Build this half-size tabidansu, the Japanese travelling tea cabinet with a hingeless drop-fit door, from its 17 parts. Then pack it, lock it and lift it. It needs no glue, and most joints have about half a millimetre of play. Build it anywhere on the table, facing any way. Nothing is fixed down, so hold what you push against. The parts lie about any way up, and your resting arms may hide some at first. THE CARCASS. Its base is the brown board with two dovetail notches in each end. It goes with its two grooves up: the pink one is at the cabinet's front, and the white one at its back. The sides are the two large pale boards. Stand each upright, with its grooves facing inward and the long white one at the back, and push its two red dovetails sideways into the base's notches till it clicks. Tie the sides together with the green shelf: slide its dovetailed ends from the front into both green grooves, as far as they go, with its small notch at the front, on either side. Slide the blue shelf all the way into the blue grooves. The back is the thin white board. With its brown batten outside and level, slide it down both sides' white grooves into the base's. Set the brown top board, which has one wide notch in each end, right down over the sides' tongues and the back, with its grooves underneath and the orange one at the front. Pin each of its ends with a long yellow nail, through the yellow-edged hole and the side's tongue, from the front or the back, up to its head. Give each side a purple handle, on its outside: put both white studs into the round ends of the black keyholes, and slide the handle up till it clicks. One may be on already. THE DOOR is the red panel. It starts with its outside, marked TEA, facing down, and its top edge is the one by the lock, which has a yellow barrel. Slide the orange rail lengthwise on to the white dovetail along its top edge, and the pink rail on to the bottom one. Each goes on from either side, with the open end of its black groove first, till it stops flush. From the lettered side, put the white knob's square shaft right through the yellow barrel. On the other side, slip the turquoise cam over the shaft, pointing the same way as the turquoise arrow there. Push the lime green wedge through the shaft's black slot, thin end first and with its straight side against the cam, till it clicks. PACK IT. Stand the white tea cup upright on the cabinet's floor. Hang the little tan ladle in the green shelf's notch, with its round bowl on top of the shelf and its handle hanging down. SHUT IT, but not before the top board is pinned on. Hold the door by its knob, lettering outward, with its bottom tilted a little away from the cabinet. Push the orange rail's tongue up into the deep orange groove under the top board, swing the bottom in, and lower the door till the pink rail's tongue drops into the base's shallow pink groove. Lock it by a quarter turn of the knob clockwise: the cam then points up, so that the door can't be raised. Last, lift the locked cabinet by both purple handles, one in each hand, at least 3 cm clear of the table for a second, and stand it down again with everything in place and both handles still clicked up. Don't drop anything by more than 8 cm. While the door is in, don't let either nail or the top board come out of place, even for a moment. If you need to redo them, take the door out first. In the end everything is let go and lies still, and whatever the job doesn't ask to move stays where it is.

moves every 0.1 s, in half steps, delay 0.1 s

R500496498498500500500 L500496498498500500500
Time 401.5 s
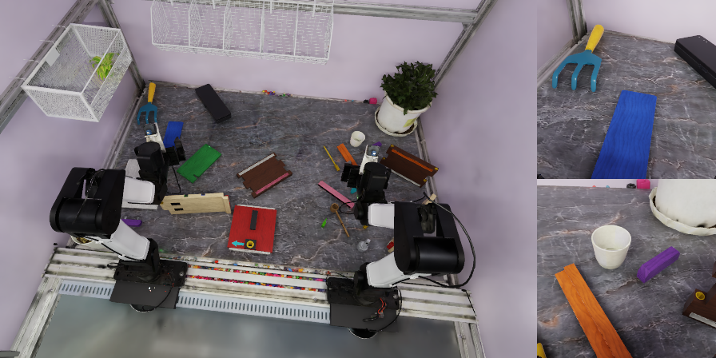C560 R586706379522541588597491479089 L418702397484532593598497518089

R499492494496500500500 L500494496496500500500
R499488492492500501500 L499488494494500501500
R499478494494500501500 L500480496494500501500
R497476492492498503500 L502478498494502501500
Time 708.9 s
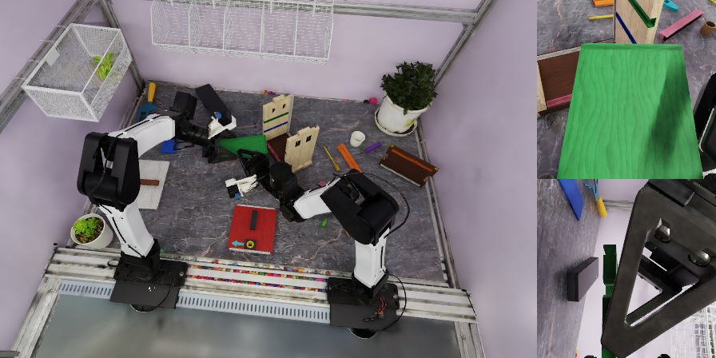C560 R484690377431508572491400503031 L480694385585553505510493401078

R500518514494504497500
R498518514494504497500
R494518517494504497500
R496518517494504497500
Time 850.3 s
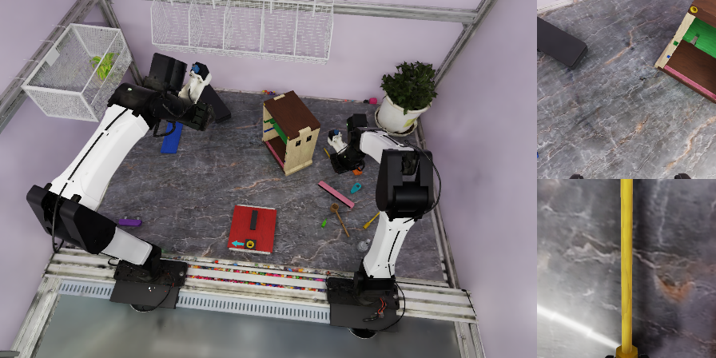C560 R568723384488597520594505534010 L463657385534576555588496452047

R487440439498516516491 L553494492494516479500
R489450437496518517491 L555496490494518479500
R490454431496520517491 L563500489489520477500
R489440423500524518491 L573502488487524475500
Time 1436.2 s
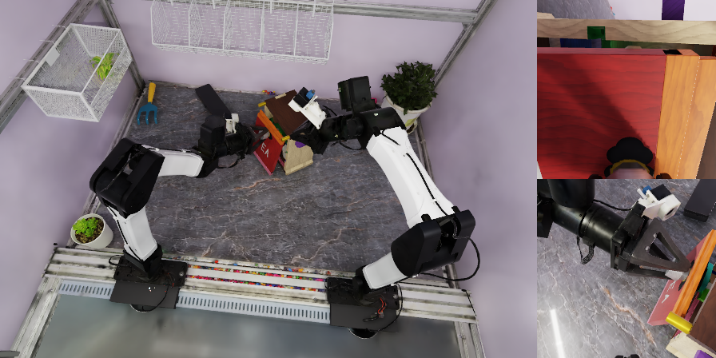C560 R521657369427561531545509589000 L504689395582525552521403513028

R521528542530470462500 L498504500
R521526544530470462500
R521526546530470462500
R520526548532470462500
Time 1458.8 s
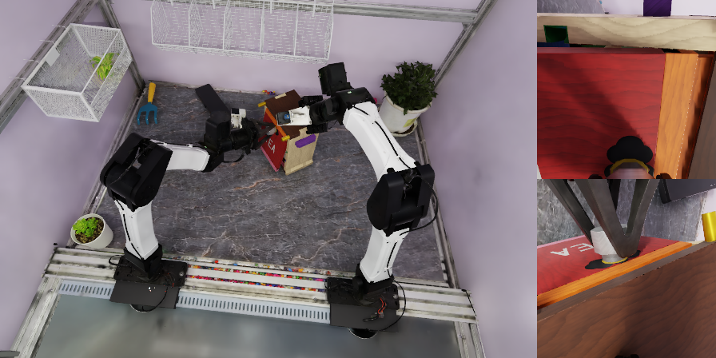C560 R526673396452577543484444581000 L509687398586520547517402510028

L508496497513502476490
L508496495515502474490
L508492495517502472490
L504486496514502478490
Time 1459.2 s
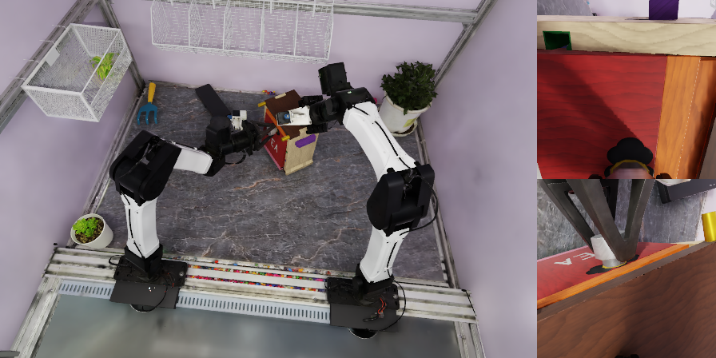C560 R526673396452577543484444581000 L511688399587511548509401506028

L501482494510500485490
L499478492507500489490
L499478494507500491490
L499478494507500491490
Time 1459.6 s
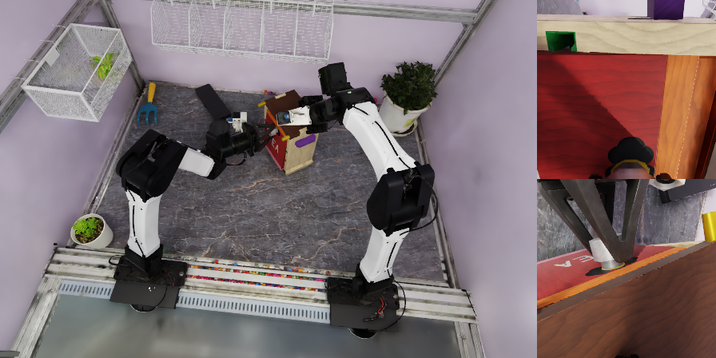C560 R526673396452577543484444581000 L511689399588506548505400504028

L499480494507500491490
L500480496507502493490
L502482498507502493490
L502484498506500495490
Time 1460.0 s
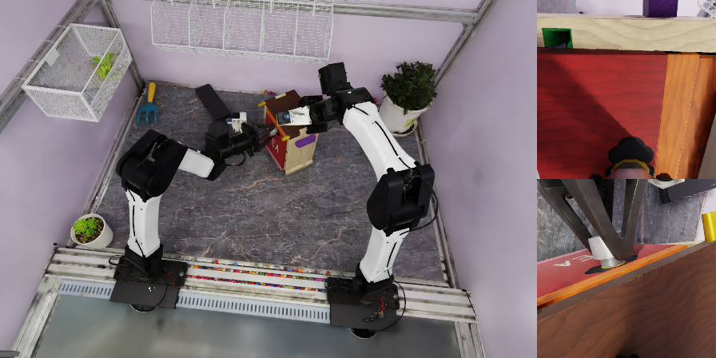C560 R526673396452577543484444581000 L510688399588504548503400504028

L502484500506500495490
L502484500506500497490
L502486500506500497490
L502486500506500497490
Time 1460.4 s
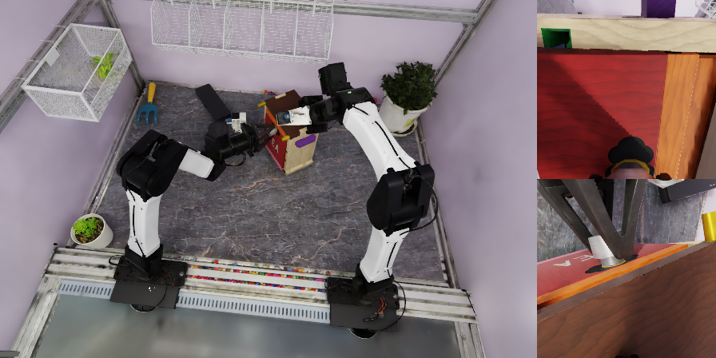C560 R526673396452577543484444581000 L510688399587503548502400503028

L500484500504500500490
L498482500504502502490
L496486500
L496486500
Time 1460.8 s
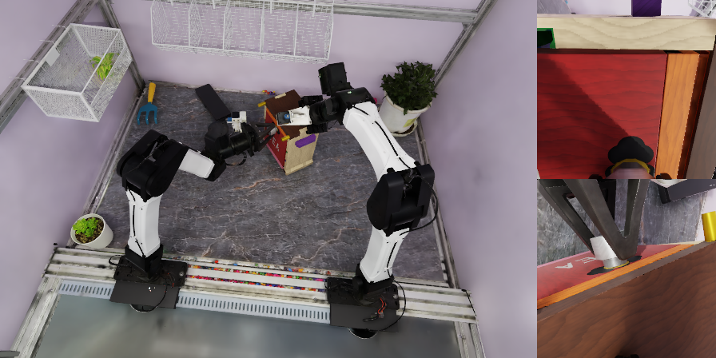C560 R526673396452577543484444581000 L510687399587501548501400501028

L496486500
L498486500
L498486500
L498488498
L496486500
L496486500
L500488498
L500488498
L500490498
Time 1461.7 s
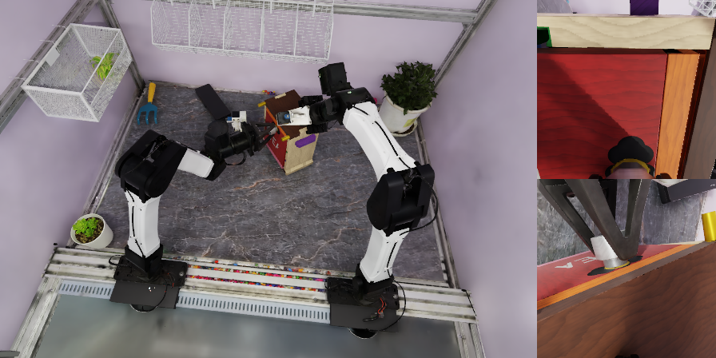C560 R526673396452577543484444581000 L511686399588502548502400502028

L500496498
hold
hold
hold
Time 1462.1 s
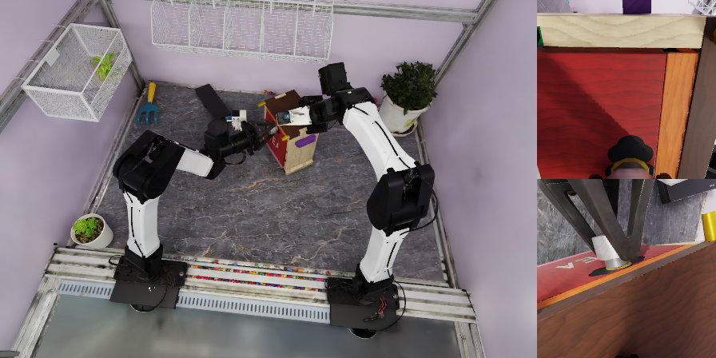C560 R526673396452577543484444581000 L511686399588503548503400502028

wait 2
L502498500502500496490
hold
L502498500503500494490
L502498500503500494490
L504498502503500492490
L504498502505500491490
L504498502505500491490
L504498502507500491490
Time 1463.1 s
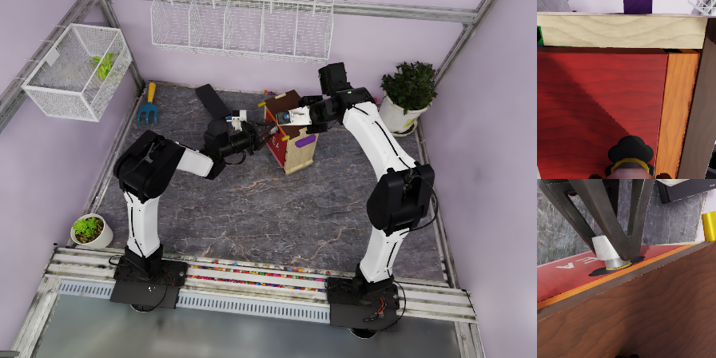C560 R526673396452577543484444581000 L511686399588502548502400502028

L502498502505500493490
L502498502503500494490
hold
hold
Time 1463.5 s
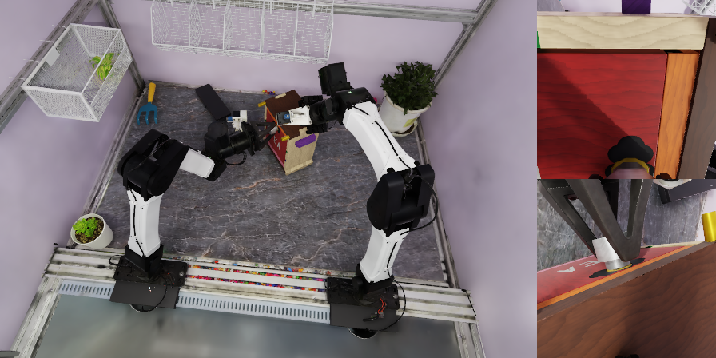C560 R526673396452577543484444581000 L511686399588499547498400500028

hold
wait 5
L498500502
L500502502
L500504502
